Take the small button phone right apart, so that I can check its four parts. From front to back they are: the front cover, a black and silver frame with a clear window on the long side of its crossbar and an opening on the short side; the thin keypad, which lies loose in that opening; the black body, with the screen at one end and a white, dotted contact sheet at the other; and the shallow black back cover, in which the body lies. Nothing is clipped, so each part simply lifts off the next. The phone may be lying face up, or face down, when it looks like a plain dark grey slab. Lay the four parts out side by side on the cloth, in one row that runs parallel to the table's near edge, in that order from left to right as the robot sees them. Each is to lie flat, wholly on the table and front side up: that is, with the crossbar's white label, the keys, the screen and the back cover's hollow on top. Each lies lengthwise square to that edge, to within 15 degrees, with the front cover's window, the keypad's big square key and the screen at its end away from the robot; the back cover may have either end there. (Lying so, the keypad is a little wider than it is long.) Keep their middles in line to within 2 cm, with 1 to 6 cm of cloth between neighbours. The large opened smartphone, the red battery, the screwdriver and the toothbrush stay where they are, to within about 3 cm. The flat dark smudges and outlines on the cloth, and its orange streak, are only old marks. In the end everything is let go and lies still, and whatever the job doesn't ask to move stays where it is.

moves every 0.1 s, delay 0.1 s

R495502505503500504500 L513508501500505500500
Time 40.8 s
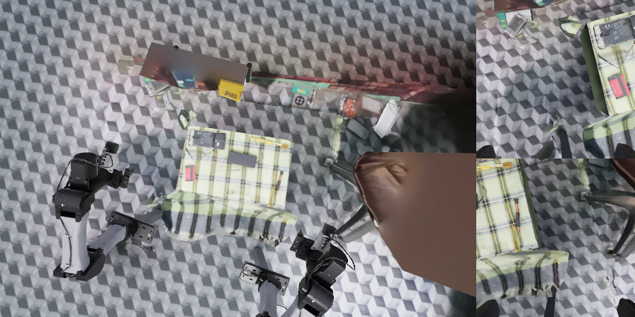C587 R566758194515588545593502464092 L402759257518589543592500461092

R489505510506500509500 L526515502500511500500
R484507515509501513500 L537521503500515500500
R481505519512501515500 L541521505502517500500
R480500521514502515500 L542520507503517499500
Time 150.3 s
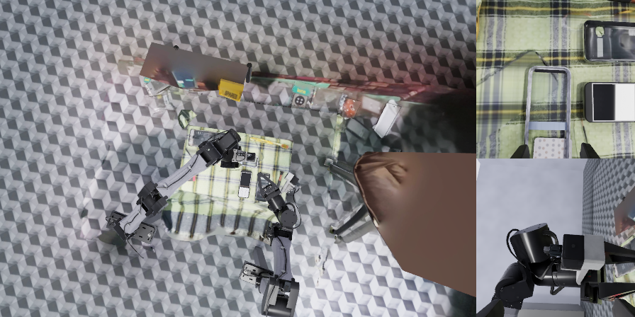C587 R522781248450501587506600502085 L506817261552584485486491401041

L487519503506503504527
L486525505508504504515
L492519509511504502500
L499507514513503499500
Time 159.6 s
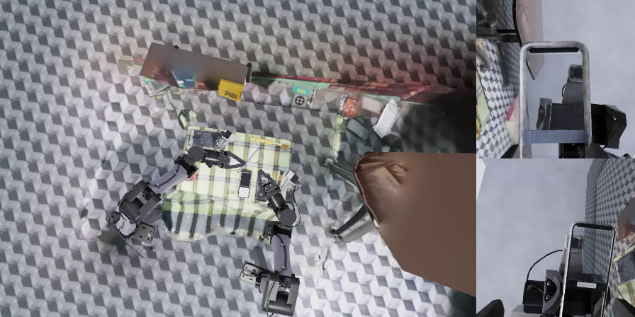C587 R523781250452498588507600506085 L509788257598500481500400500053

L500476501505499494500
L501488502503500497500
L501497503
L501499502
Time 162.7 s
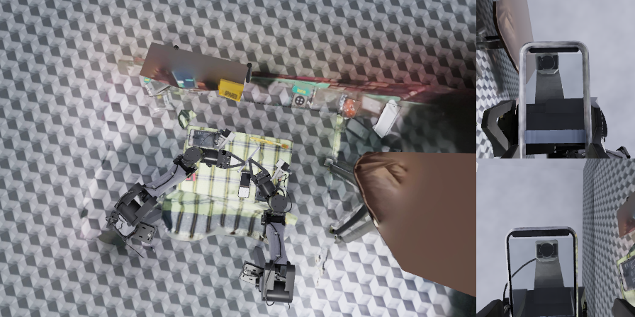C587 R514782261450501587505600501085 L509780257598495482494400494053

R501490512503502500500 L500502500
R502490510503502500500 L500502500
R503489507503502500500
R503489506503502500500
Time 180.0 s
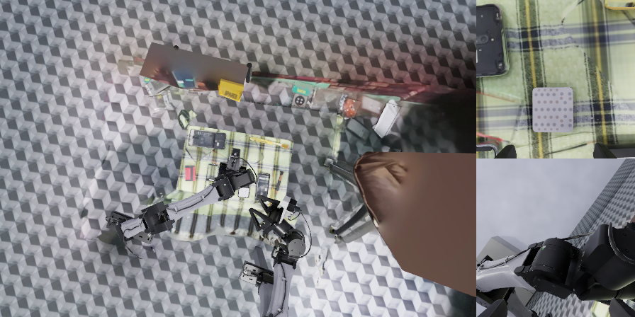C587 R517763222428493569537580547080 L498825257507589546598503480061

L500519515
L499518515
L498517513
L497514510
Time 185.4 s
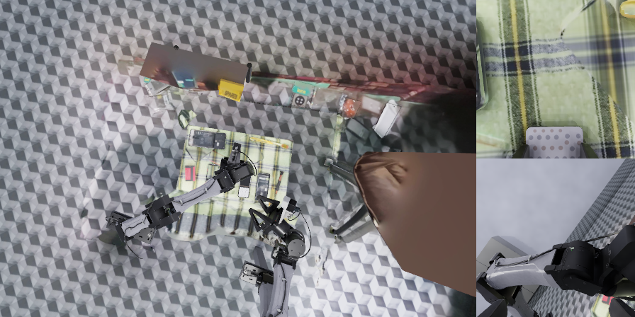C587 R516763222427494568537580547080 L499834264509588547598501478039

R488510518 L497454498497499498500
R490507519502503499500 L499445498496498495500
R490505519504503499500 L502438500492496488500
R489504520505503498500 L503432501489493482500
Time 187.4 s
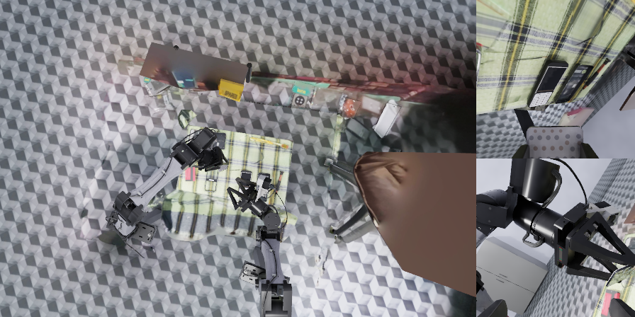C587 R498777239427498568535584541080 L489800256558577475580450533039

R498489509508502498500 L505440491490495479500
R498490509508502498500 L505441492491496480500
R498492507506501498500 L506442493493497480500
R499495505504501499500 L504443494493497480500
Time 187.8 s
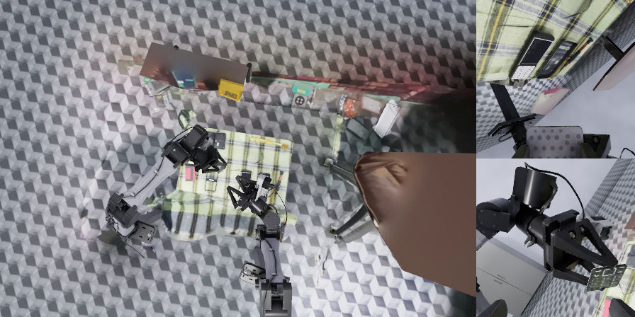C587 R497775240428495569537582544080 L488793254569565468571448548039

R499498502 L502448496496497483500
L503448496498498484500
L503449496499498485500
L502450495499498485500
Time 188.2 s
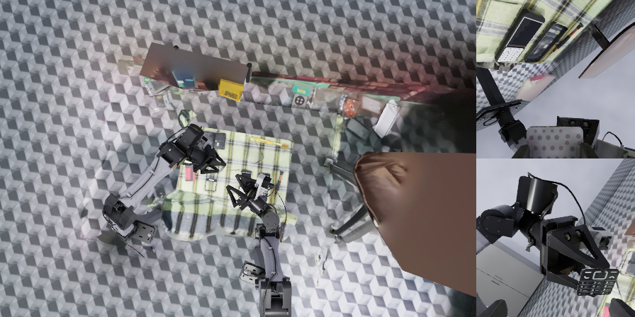C587 R497774241428494569538580546080 L487789253576555465564448556039

L501450496498498485500
L501450496498498485500
L502451497500499486500
L502454496502500488500
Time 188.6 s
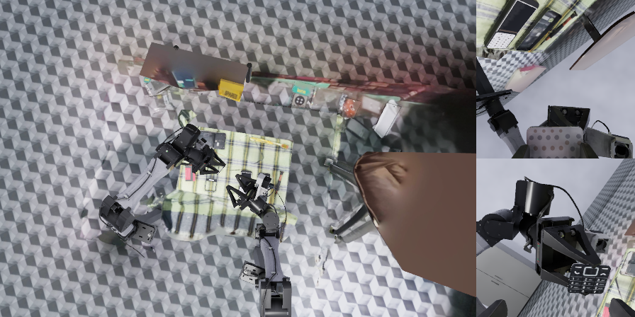C587 R497774241428494569538580546080 L487786253580548464559449562039

L502456497504500489500
L501459497505500490500
L501461497505500491500
L501461497506501491500
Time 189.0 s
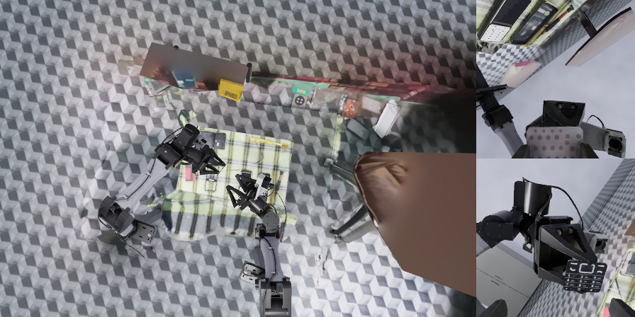C587 R497774241428494569538580546080 L487785253581545463557449564039

L501461497506501491500
L501464497506501492500
L501472499505501494500
L502484501503500496500
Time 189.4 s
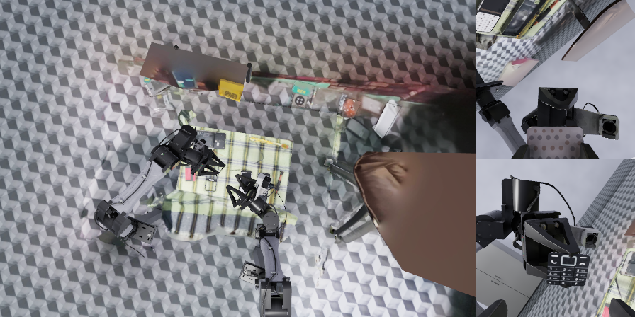C587 R497774241428494569538580546080 L487778251583542464555444562039

L502494502
L501500502
hold
hold
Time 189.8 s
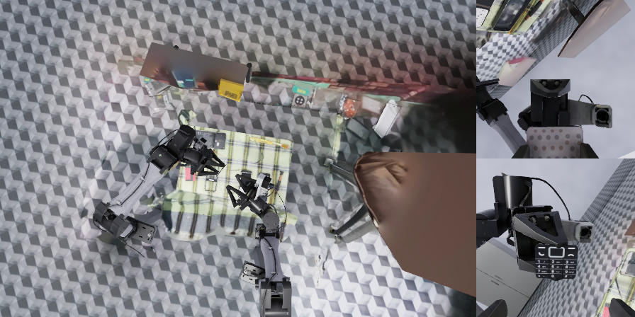C587 R497774241428494569538580546080 L488775252585540465553441561039

hold
R492500508
R485499514498499501500
R484497515
R487496515
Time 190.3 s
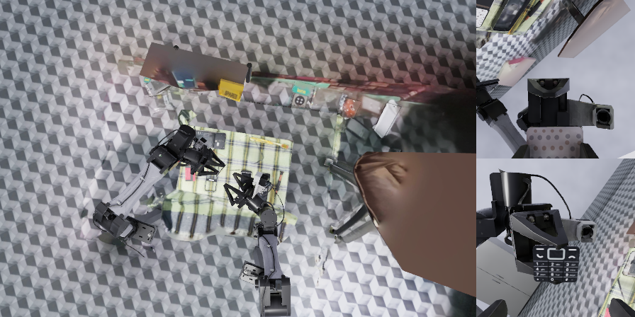C587 R494775243427494568537580547080 L488775252585540465553441561039

R491498514497502501500
R492500514496502502500
R492501512496502502500
R495501509497502501500
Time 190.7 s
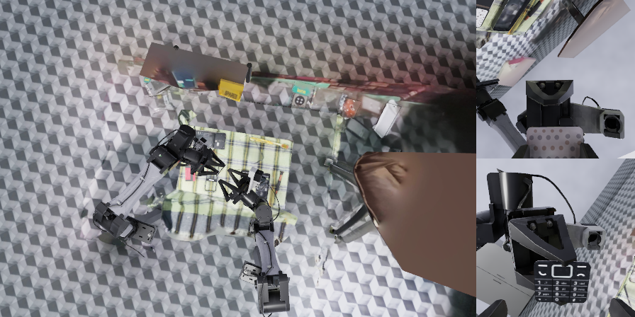C587 R490773247427493568536581547080 L488775252585540465553441561039

R496500509497502501500
R497499509
R497500508
R497501507
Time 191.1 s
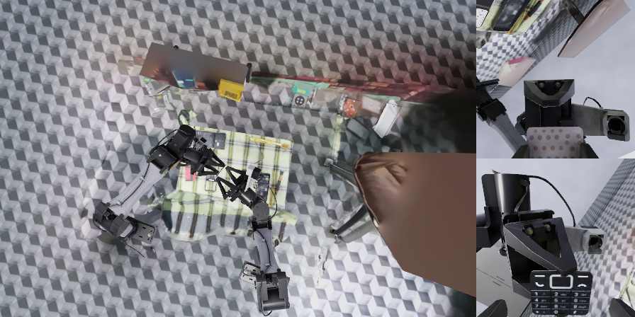C587 R488773249427494568536581546080 L488775252585540465553441561039

R496501508
R497500507
R498499505
R500500503
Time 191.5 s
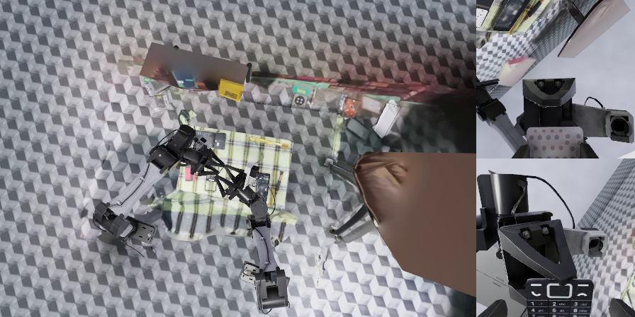C587 R487773250427494569536581545080 L488775252585540465553441561039

R500500503
R500500503
R500500503499500501495
R500500502499500501495
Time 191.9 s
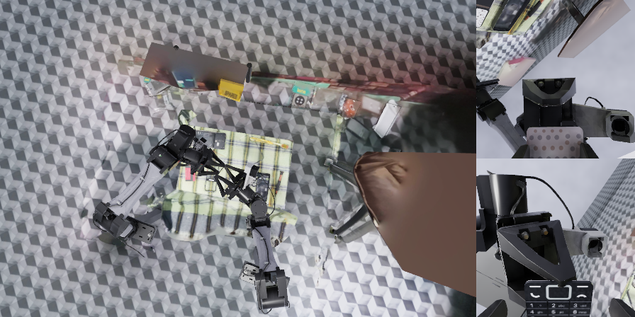C587 R487773250428494569536582545079 L488775252585540465553441561039

R500501501499500500495
R500500500500500500495
R500499500500500500495
R500499500500500500495
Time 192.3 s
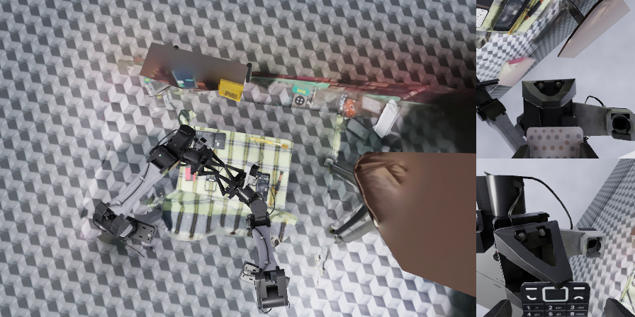C587 R487774251428495569536582544072 L488775252585540465553441561039

R500499500500500500495
R500499500500500500495
R500499500500500500495
R500499500501500500495
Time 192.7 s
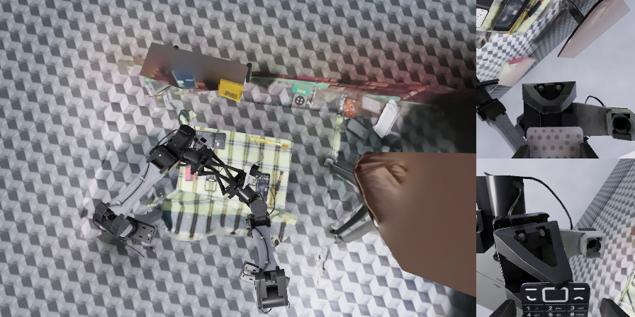C587 R487774251428495569536582544065 L488775252585540465553441561039

R500499500501500500495
hold
hold
hold
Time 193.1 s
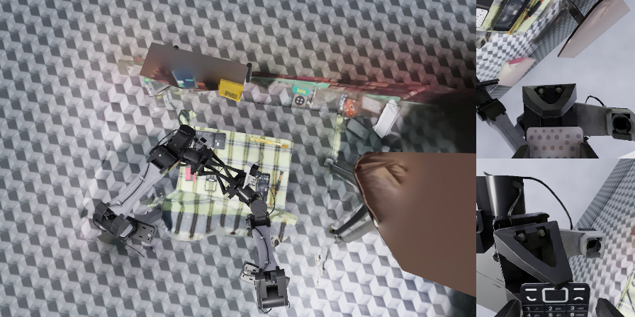C587 R487774251428495569536582544060 L488775252585540465553441561039

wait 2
R500499500500500500495
R500499500500500500495
R500499500500500500495
R500499500500500500495
R500499500500500500495
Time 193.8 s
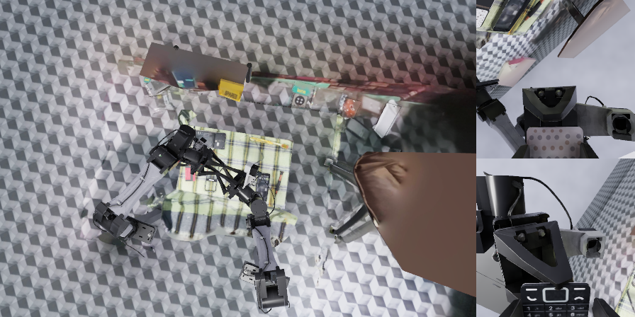C587 R487774251428495569536582544053 L488775252585540465553441561039

R500499500500500500495
R500499500500500500495
R500499500500500500495
R500500500500500500495
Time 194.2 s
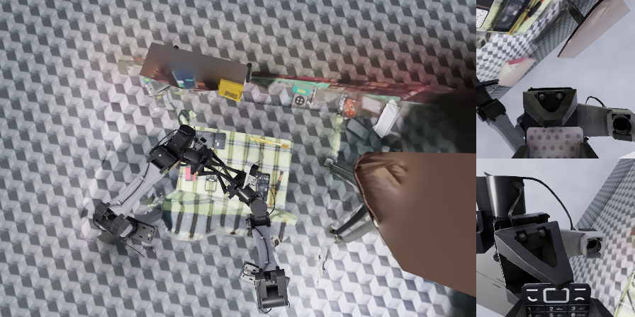C587 R486774251428495569536582544046 L488775252585540465553441561039

R501500500500500500495
R501500500500500500495
R501500500500500500495
R500500500500500500495
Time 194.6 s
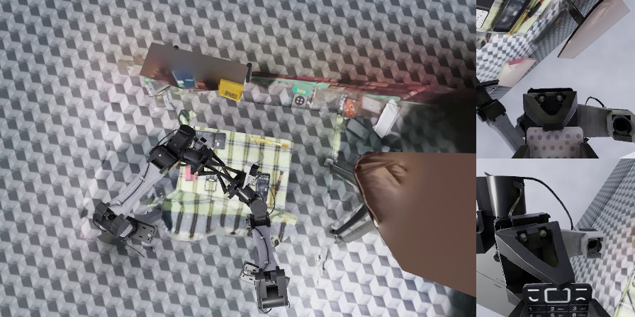C587 R486774251428495569536582544044 L488775252585540465553441561039

R501500500500500500508
hold
hold
hold
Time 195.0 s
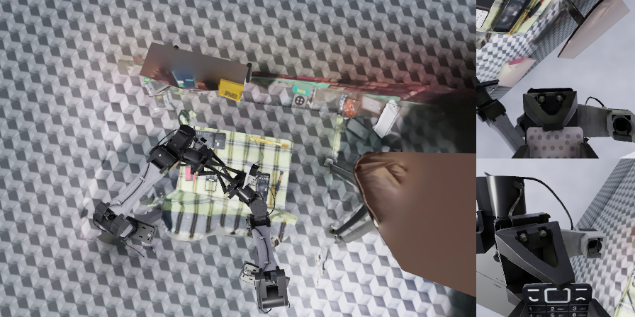C587 R486774251428495569536582544044 L488775252585540465553441561039

L500500499500501500518
L500500499500500500518
L500500499500500500511
hold
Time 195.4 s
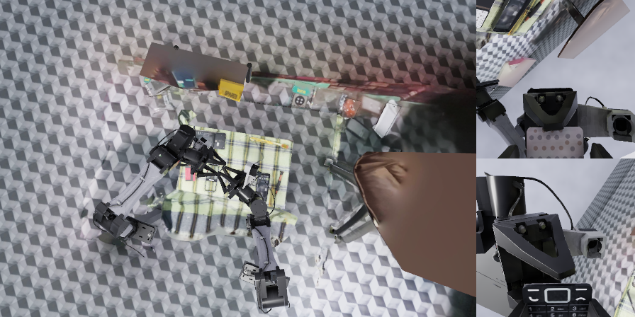C587 R486774251428495569536582544044 L488775252585540465553441561056

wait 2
R509502491 L487494504
R517505482 L474488510
R515505481 L476488509
R511507481496499494500 L472485505503503501500
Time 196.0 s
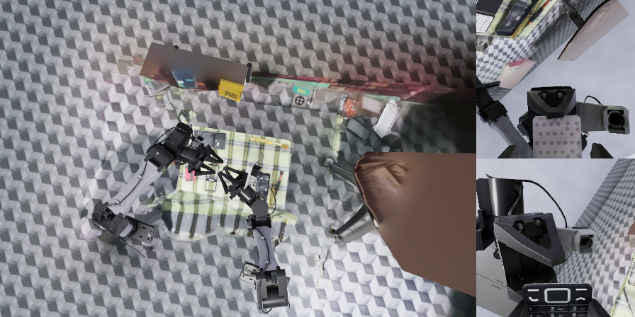C587 R489776250429497570537583541044 L484775255585542467552441562056

R504505482493498489500 L470488497506507503500
R500513483488498483500 L465494493510509508505
R500524486484498479500 L460503493514510512505
R499533490481499477500 L458514491515510516506
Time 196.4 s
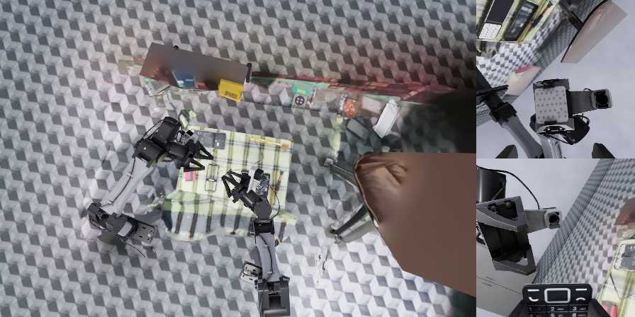C587 R491778247429508570544583535044 L475770257583546469555436553060

R500538490480499476500 L458519489517510518500
R501539488479500475500 L456518489518510519505
R499537486479499475500 L455513490520511518500
R499536485479499475500 L453507490521511517505
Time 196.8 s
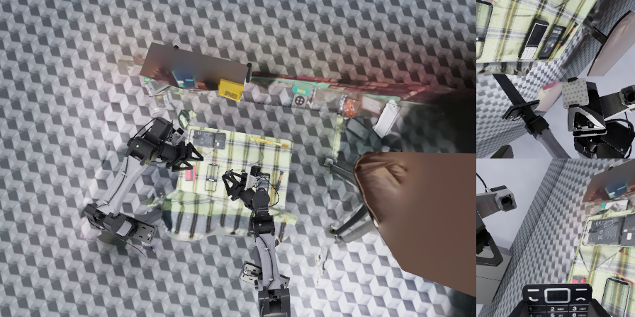C587 R492786247434534567560578519044 L464775257573563473568437537066

R501539485479499475500 L452505489522511517500
R502544485477500474500 L452508488521510518505
R503550485476500474500 L452511488520510519500
R503552484475500474500 L452512490520510519505
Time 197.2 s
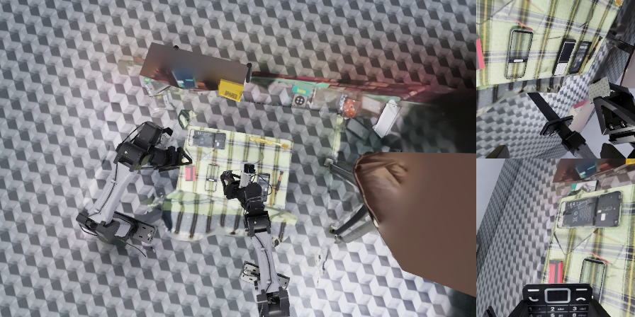C587 R491791246444557560575566508044 L453777256561577483579441517072

R505550483475500474500 L452512492520510519500
R506546482475500474500 L452511493521510519505
R507544481475499474500 L453510495522510519500
R507543480475499474500 L453509497522510519505
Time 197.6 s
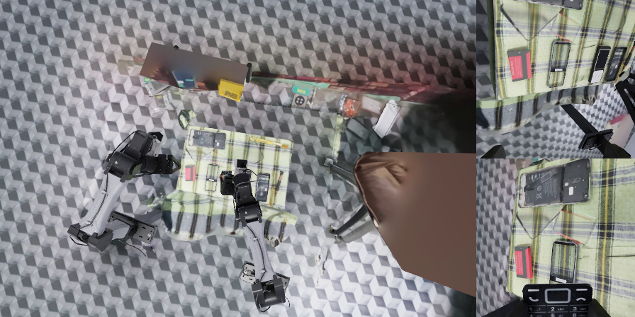C587 R490802245459579546587549495044 L440780253547588494588453499078

R508543479475499474500 L454509500523510518500
R509543477474499473500 L455509503524510518506
R510542475474500473500 L455508503524510518500
R511541475474500474500 L456507505525510518505
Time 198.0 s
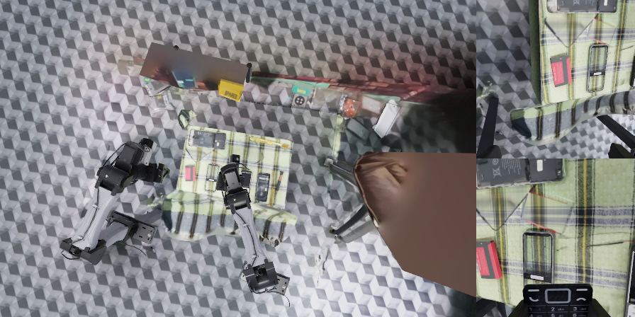C587 R489811245477593530595528488044 L427783251534594509593468483085

R513540473475500475500 L457506506525509517500
R514531474480501481500 L468503507519507514500
R514530474484501486500 L473501509517506512500
R512527476488501490500 L476501510516506511500
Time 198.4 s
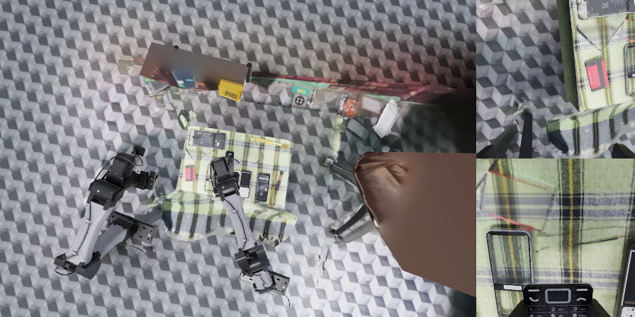C587 R489820244494599516599509486044 L417786250523594525594484471088

R509528481491501493500 L475504506514505511500
R508530481491500494500 L477500505513504510500
R507531480491500494500 L485497506510503508500
R506530483492500495500 L490497507507501506500
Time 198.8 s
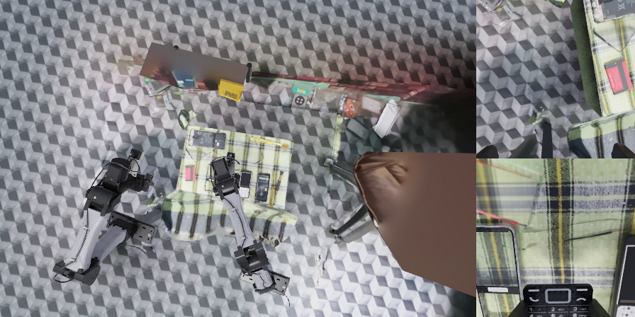C587 R491824243497599513599505485044 L411787250518592534593495465088

R506526484493500495500 L493498506505500504500
R505522485494500495500 L494499504504500503500
R505519484494500495500 L495499503503500503500
R505518484493500495500 L495499503503499503500
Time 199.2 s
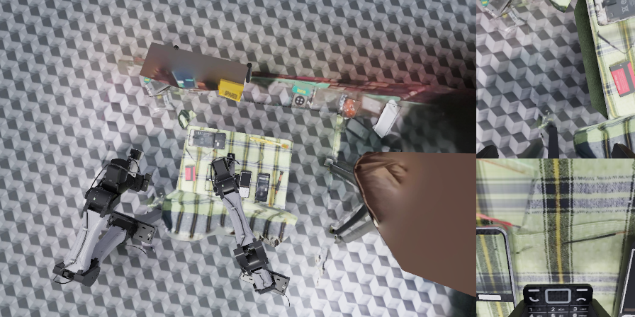C587 R491826242497599513599505485044 L410787251517592536593497463088

R505517484493500496500 L496498503503499502500
R505520483493500496500 L497499502
R505521484493500496500
R504519489495500497500
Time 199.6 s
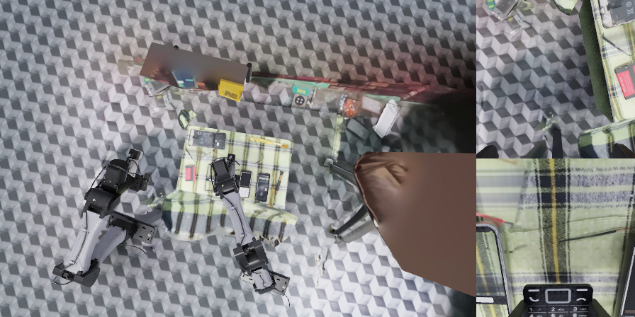C587 R492829240499599510599503484044 L409787252515591539593500464088

R502515494497500498500
R502510496
R502508496
R502506495
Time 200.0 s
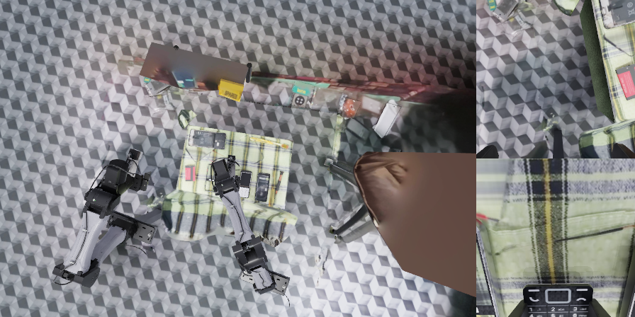C587 R492832240500600508599502484044 L409787252515591539593501464088

R502506495
R502506494
R502506494
R502505495
R501503496
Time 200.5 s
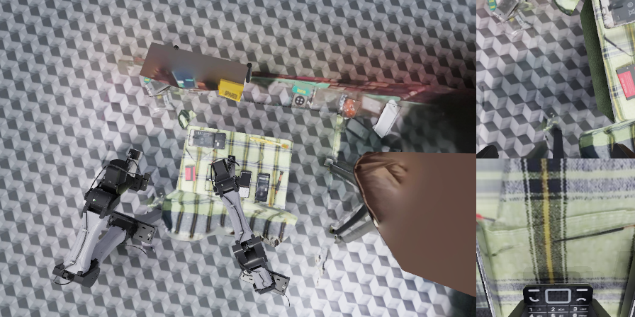C587 R492833239500600508599501484044 L409787252514591539593501464088

R501502497
R500500499
hold
hold
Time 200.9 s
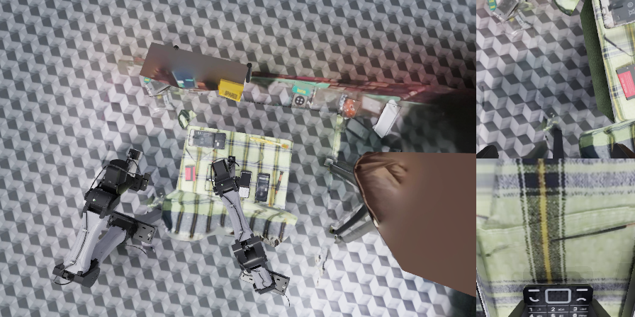C587 R492834239501600507599500484044 L409787252514591539593501464088

hold
R500499500500500500518
R500499501500500500518
R500499501500500500511
hold
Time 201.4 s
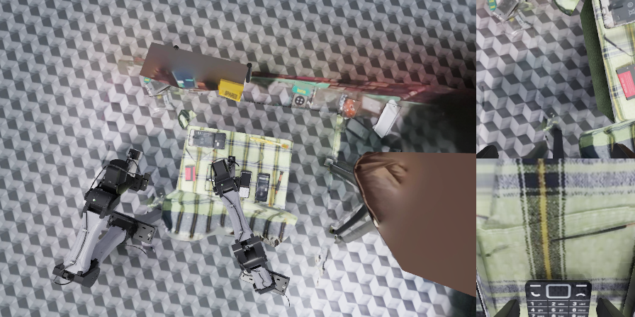C587 R492834239501600507599500484061 L409787252514591539593501464088

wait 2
R500496501
R500493501
R500489501
R500484500
R500475500
R500466499
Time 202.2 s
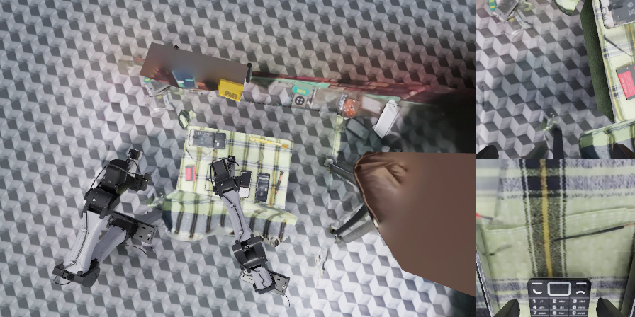C587 R492832239501600507599500484061 L409787252514591539593501464088

R502458497502500500500
R504453493
R512444481507500499508
R517430475514500499508
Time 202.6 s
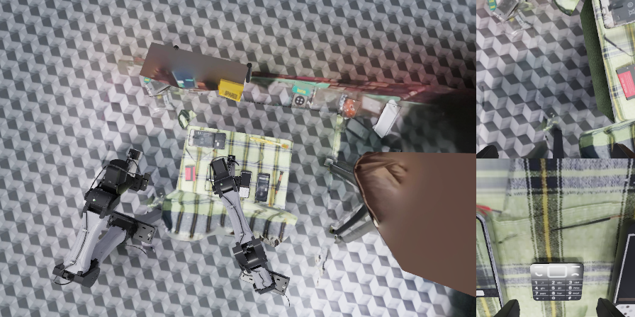C587 R493827238502600505599499484062 L409787252514591539593501464088

R522422468520500499510
R524424469522500499506
R524432472523500499509
R523439474522500498506
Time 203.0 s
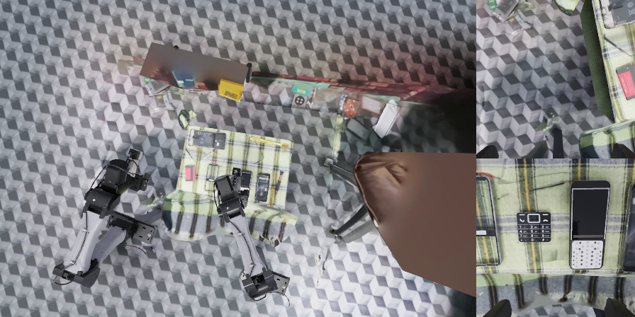C587 R499807227504598519599499485075 L409787252514591539593501464088

R516458484516500498500
R508473495512500499500
R504488501507500500500
R502495501504499500500
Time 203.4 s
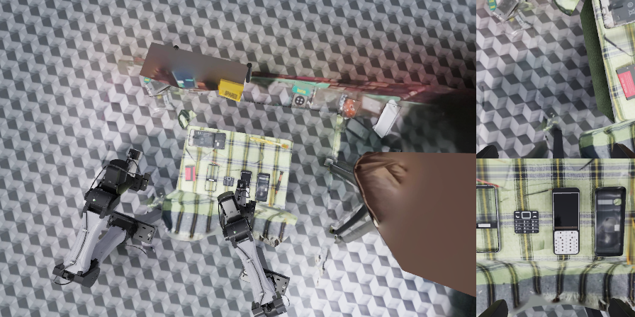C587 R504795221506595531599499484079 L409787252514591539593501464088

R501493502505499501500
R501492502505499501500
R501492502505499501500
R500491502504499501500
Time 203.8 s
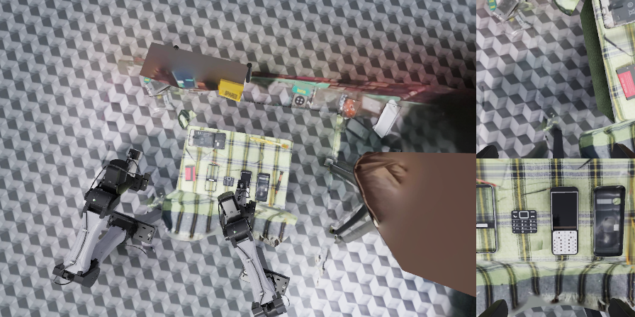C587 R504796221507595532599499484079 L409787252514591539593501464088

R500492502503499501500
R500496501
hold
hold
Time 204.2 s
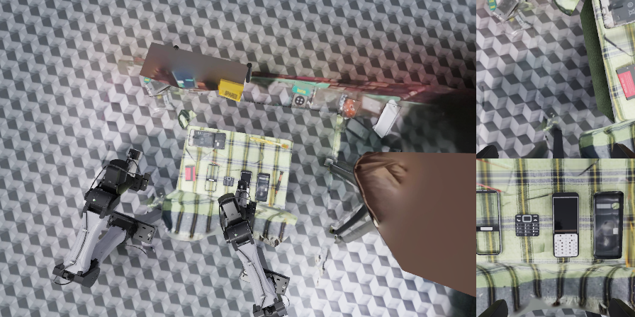C587 R504794222506594535599500484079 L409787252514591539593501464088

hold
hold
hold
hold
